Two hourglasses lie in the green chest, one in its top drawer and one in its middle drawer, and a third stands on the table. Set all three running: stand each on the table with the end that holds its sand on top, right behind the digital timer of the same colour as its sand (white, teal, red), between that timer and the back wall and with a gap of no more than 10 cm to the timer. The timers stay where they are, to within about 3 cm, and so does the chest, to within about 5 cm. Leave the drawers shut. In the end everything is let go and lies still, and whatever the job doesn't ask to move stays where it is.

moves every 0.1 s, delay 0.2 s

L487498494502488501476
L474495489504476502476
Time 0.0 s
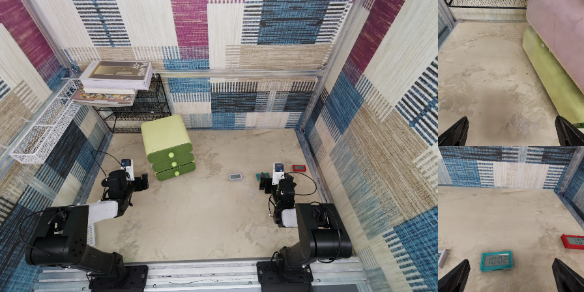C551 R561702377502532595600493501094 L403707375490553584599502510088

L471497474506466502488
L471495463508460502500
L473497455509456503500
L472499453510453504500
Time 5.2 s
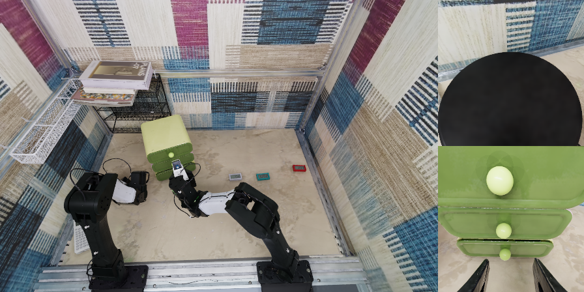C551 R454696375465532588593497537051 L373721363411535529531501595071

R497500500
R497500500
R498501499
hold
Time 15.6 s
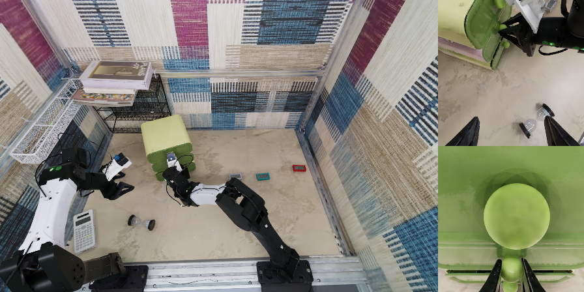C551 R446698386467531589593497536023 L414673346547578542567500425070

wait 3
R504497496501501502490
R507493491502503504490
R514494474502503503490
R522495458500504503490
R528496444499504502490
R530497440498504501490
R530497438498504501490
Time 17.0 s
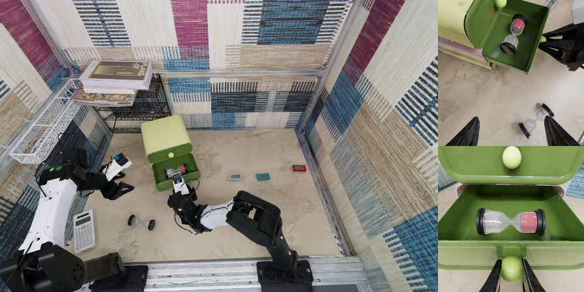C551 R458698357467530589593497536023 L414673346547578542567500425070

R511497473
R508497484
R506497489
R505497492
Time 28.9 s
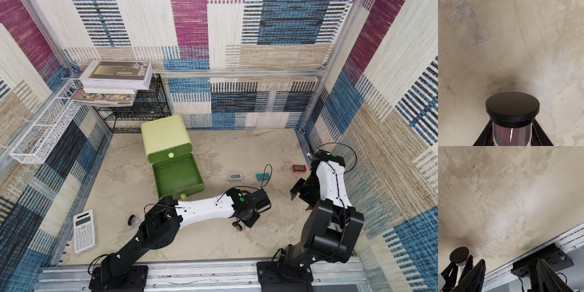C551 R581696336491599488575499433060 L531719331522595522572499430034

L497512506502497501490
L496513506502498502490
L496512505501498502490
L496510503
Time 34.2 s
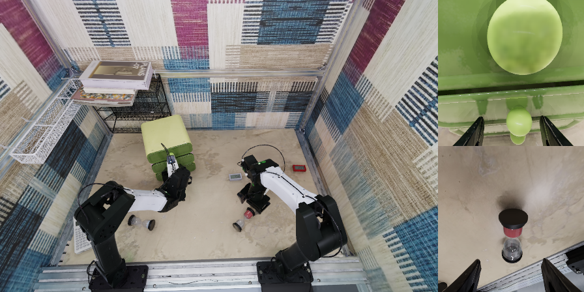C551 R532706336491599487574499433070 L446701384470534589595504531060

L506493504502503499500
L505494503502502499500
L505494503502502499500
L504494503
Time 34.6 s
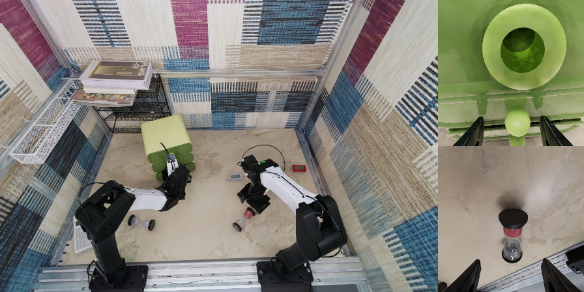C551 R532706336491599487574499433070 L446701384471534589595503530060

L503495502
L503495502
L503495502
L502496501
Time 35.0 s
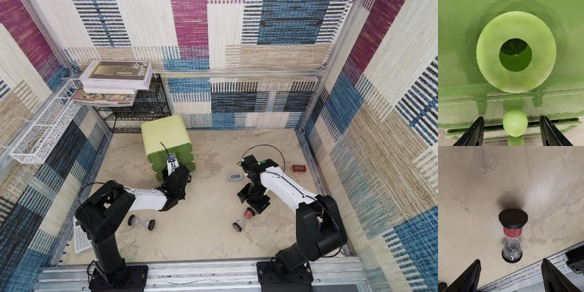C551 R532706336491599487574499433070 L447701384471533590596503529060

L502496501
L502496501
L501497501
L500497500
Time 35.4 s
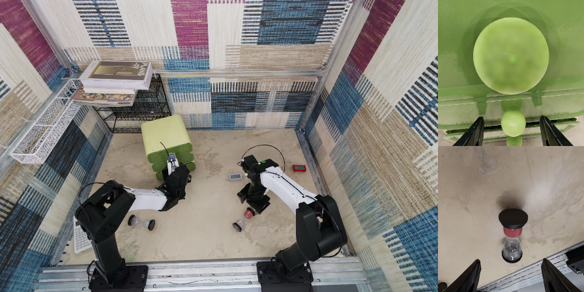C551 R532706336491599487574499433070 L447700385472533590596503529060

hold
hold
hold
R496506507504501502500 L497505489497498501490
R492512514508502503500 L495512478493496503490
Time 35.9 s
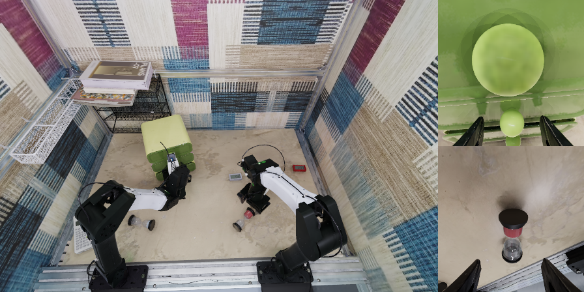C551 R532706336491599488574499433070 L447700385472533590596502529058

R492528509506501503500 L497509467489496504494
R493542500503501502500 L499506458486497505500
R496546492500500500500 L496496462484496504500
R496545490498500499500 L492488470483494503500
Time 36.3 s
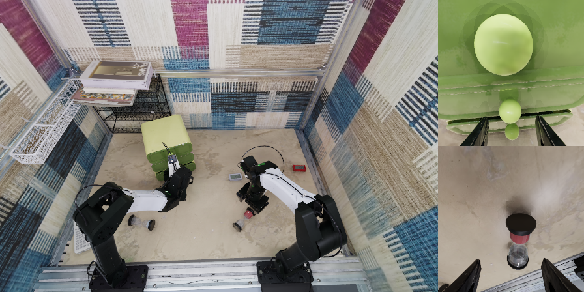C551 R531713336489599490574501433070 L450699378473538588596503528051

R497533493 L489479482483492501500
R498525495499501500500 L489475488484492500500
R498515498 L492476494486495500500
R498510499 L493479498487497500500
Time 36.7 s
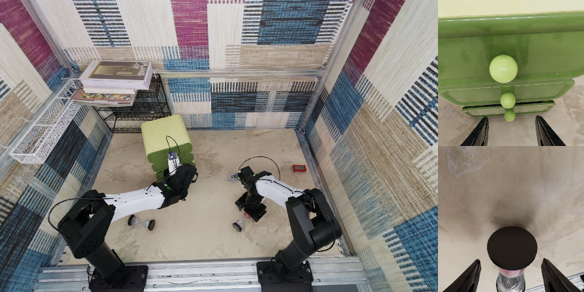C551 R531722333491599488574499433070 L452687377472546584595500532051

R499507498 L488489505489497501500
R499506497 L482497512491496502500
R500506496 L480510511492496504500
R500506496 L483519508491497505500
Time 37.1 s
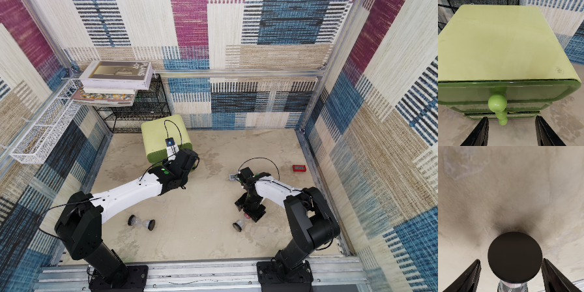C551 R531723334490599488574499433070 L451675383472550582594495535051

R500504497 L489523501491499506500
R499502499 L493520498492500505500
L494516496493500505500
L494515495494500505500
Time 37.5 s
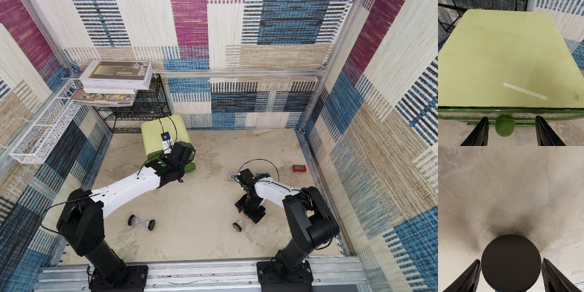C551 R531724333491599488574499432070 L449676385471551581593496536051

L494514495494499505500
L494515495494499505500
L494514496494499505500
L495510497496499503500
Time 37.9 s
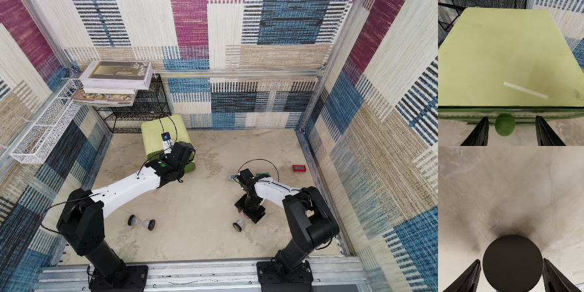C551 R531724333491599488574499432070 L449678384470553579593499536051

L497505498
hold
hold
hold
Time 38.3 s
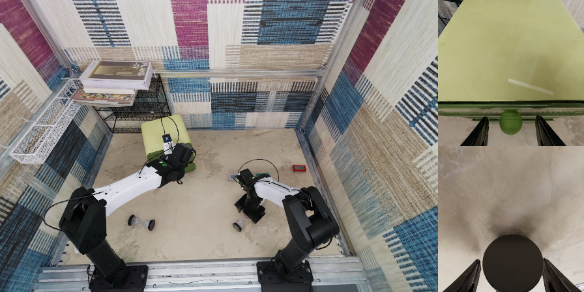C551 R531724333490599488574499432070 L448680384469555577593502536051

hold
R501500499500500500460 L500499500501500500460
R501500499500500500460 L500499500501500500460
R500500500500500500460 L500499500501500500470
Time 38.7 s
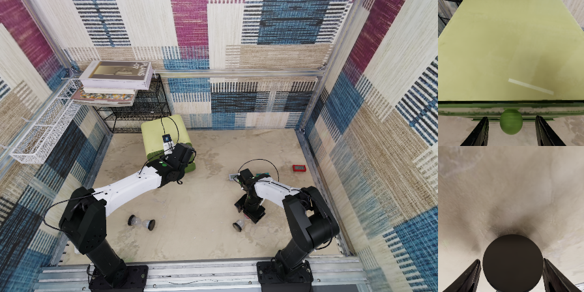C551 R531725333490599488574499432043 L448680384468555577593502536027

R500499500501500500466 L500499500501500500479
R500499500501500500467 L500499500501500500479
R500499500501500500467 L500499500501500500479
hold
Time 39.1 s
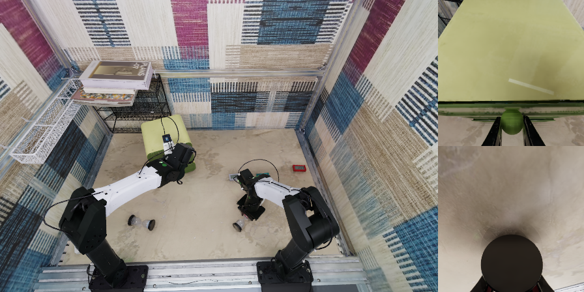C551 R531725333490599487574499432035 L448680384468555577593502536023

hold
hold
hold
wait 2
R507491494497498497490 L497500491500497500490
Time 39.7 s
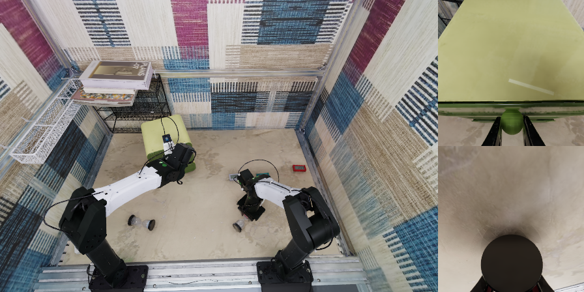C551 R531725332490599488574499432035 L448680384468555578593502537023

R513483487494497493490 L495502482499494500490
R517465507504493492490 L498503464499493500490
R518448533515490492490 L502503449499492500490
R528445560527488490490 L505503437498493500490
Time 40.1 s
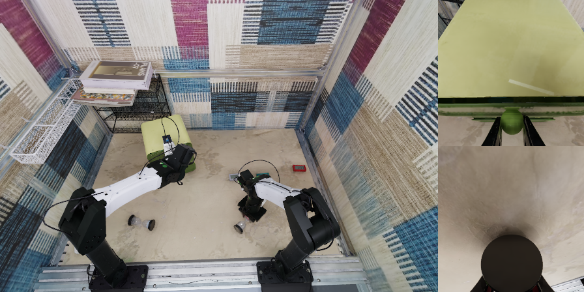C551 R533722330495599484574493433035 L449680381468554578593502537023

R541451572531488487490 L505503433498492500490
R554462574532489482490 L507501434499494500490
R556466578534489480490 L509500436499495500490
R555462585537488480490 L509499445499497500490
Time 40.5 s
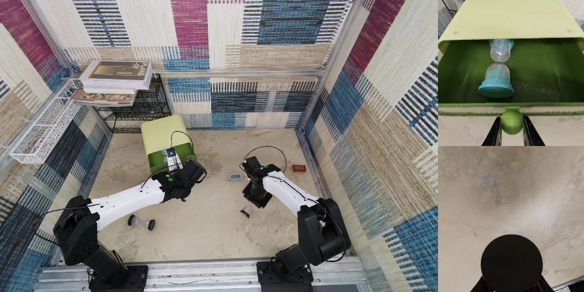C551 R544707350506599514580504440035 L457680360468554578593502537023

R554456590540487480490 L511497454500498500490
R555451592542488480490 L508496468499499500490
R555447591543488479490 L507496479
R556447586543489478490 L503496490
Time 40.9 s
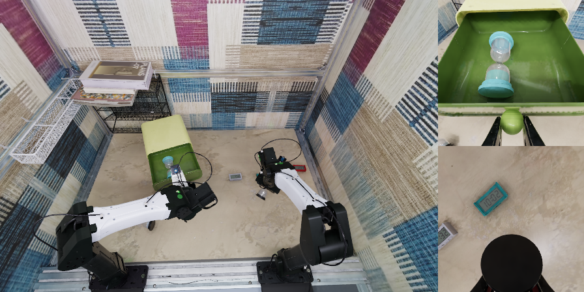C551 R559701369517590541585508448035 L462680347469554578593502536023

R556447582543490477490 L502496495
R554449579542490477490 L500496497
R552452577540491477490 L501496498
R549455573540490478490 L500496498
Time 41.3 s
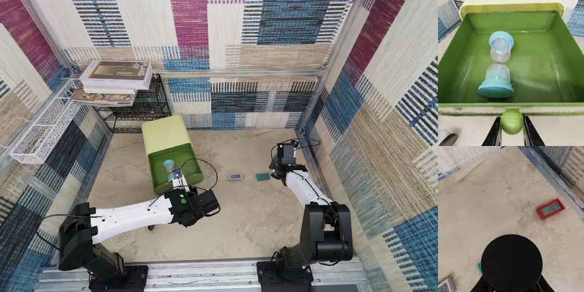C551 R579692391528564572590508458035 L463680345469554578593502536023

R547455569540490478490 L500496498
R546464563539491479490 L499496499
R544472559537492479490 L499496499
R539494551530494483490 L498497500
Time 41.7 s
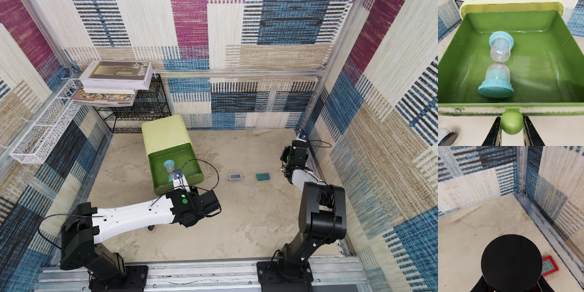C551 R594693408532540586593503464035 L464680345468554578593502536023

R534508544525496485490 L498497500
R522510531520496489490 L498498501
R512509521516497491490 L498498501
R507496515514497493490 L498499501
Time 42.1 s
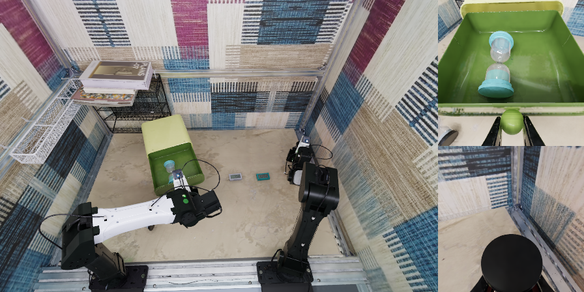C551 R603708417532528590594500466035 L464680344468555578593502537023

R505498511510498495490 L498499501
R504498508507498496490 L499499501
R505498506505499497490 L499499501
R505498506504499497490
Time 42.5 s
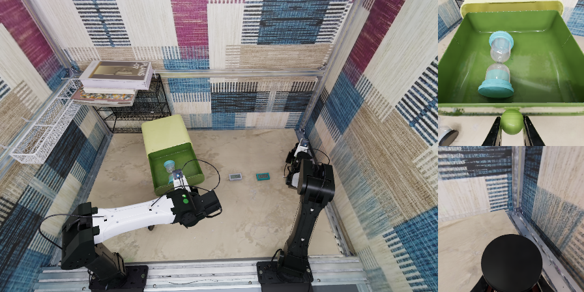C551 R603709419532521592595500467035 L464680344468555578593502537023

R504498506503499497490
R505498506503499497490
R505498505503499497490
R504498504503499498490
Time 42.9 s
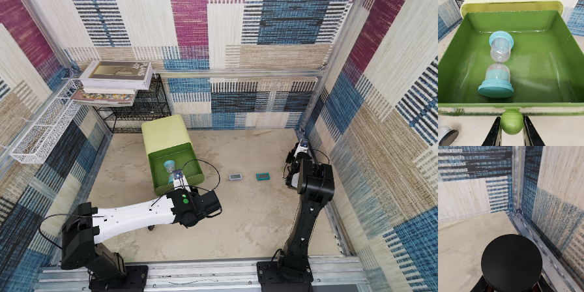C551 R603709420532519593595499468034 L464680344468555577593502537023

R503498502
R502498501
R502498501
R501498500
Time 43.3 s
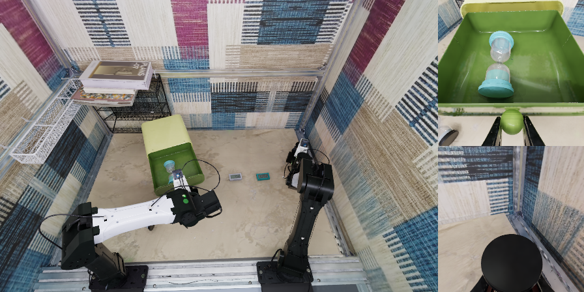C551 R604709421531518593595499469035 L464680344468555577593502537023

R501498500
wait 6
R500499500500500500533 L496499499500500501539
R500499500500500500533 L493500497500499502539
R500497501501500499528 L492498491497500504529
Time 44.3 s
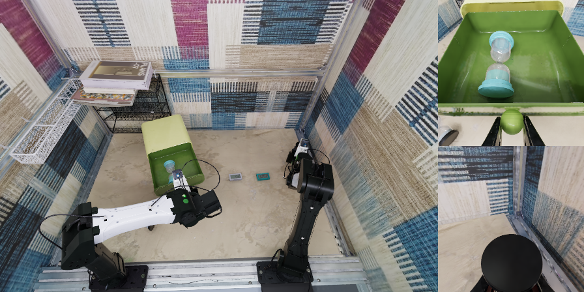C551 R604709421531517593595499469052 L463679345467553578592501538045

R500495501 L494500481492502507500
R497492495502500499500 L505491478486507506500
R495490488 L516482477482511504500
R490491473500500500500 L513482487474512499500
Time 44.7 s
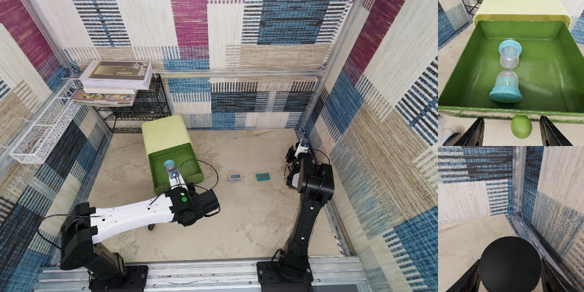C551 R604708421531517593595498469066 L461676344464552578591502541060

R487489462499500500500 L503490496465513497500
R486473461501500500500 L485500513461509495500
R486460465503499499500 L474504525460506492500
R490456476505499498500 L478508526465506491500
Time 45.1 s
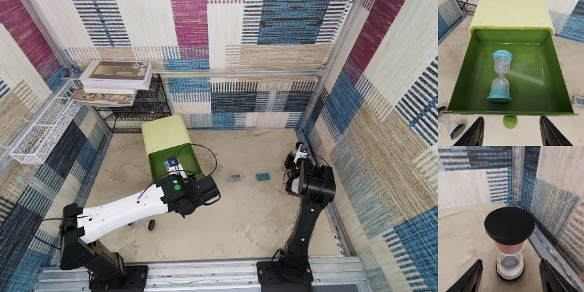C551 R601711410531523592595498469066 L461664348471566569592499540060

R493461485505499498500 L489514523469508491500
R495479493 L504523513473511494500
R496493494 L513525506478512495500
R497500495 L517523497482512497500
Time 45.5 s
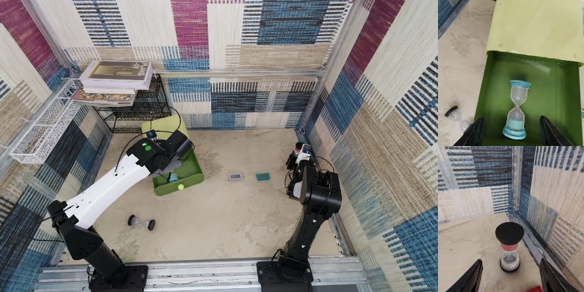C551 R600698405531516594595498468066 L447660363473582551587498548060

R497500495 L519518492486512497500
R497499495 L519517491489511497500
R497499495 L518517491490510497500
R497498497 L517517492490509497500
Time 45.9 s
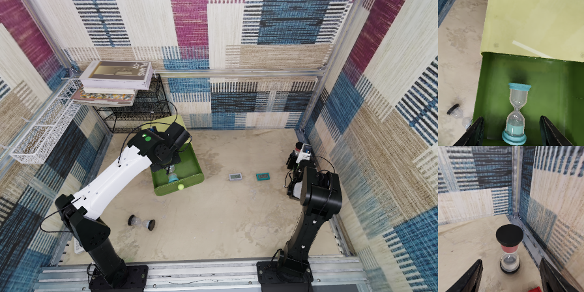C551 R599699404531517594595498469066 L448661363476585547589500546060

R498497499 L517517492490509498500
R498498499 L515515493491508498500
R499500499 L512513494493506498500
L508507495496504498500
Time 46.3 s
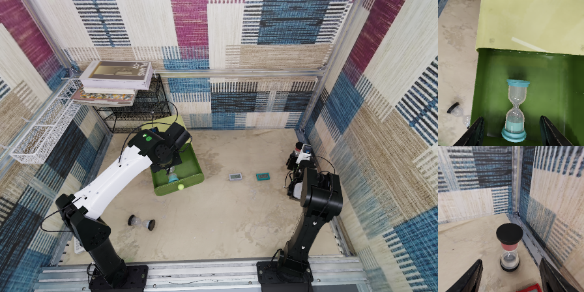C551 R599698403531517593595498469066 L450664362479587543591502542060

L505503496498502499500
L503502498
hold
hold
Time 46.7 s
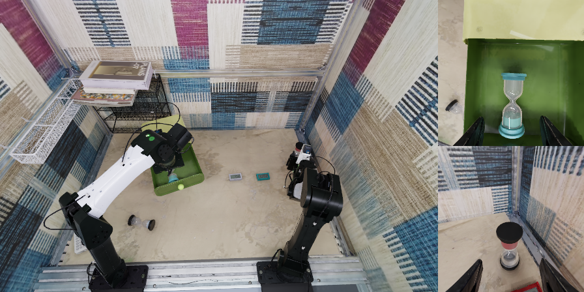C551 R599698403531518593595498469066 L452665361481589542592501539060

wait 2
L504504509503501498500
L509507518506503496500
L505521522505504497500
L500529524505503497500
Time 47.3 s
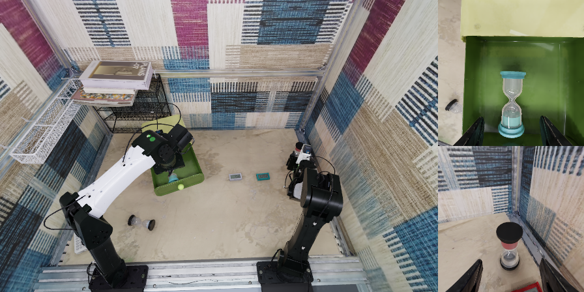C551 R599698403531517593595498469066 L452667362481589541593502538060

L493532521503502498500
L491528519503501498500
L494515516504501497500
L497508513504501497500
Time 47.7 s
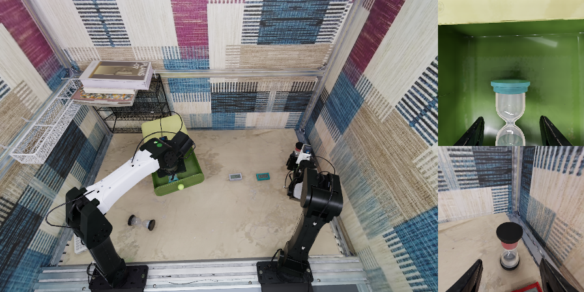C551 R599698403531517593595498469066 L449682365480590539593506535060

L500499510504500497500
L500495508504500497500
L500493507504500497500
L500494506503500497500
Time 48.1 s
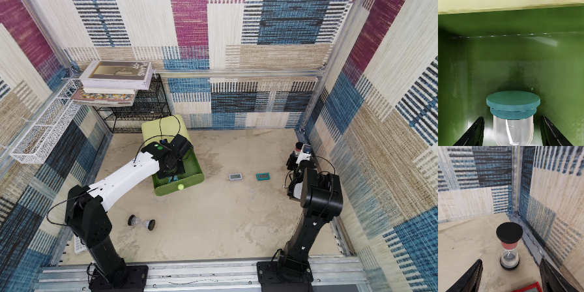C551 R599698403531517593595498469066 L449685367481590539594505535060

L499494505503499498500
L498494504503499498500
L499494504503499498500
L499494503
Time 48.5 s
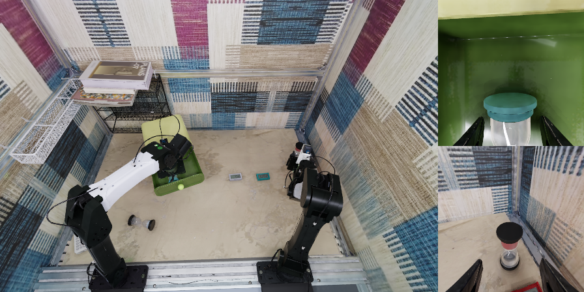C551 R599698403531517593595498469066 L449685368482590540594504535060

L499494501
L500495500
L500496499
hold
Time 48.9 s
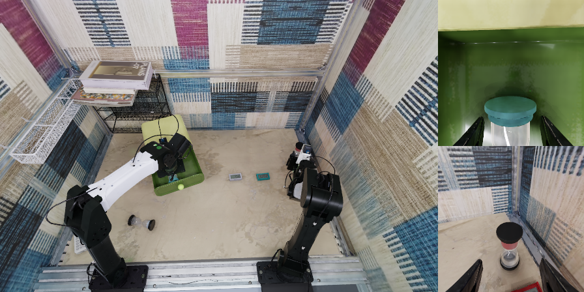C551 R599698403531517593595498469066 L449684368483589542594502535060

hold
hold
hold
L500501500499500500460
L500500500499500500460
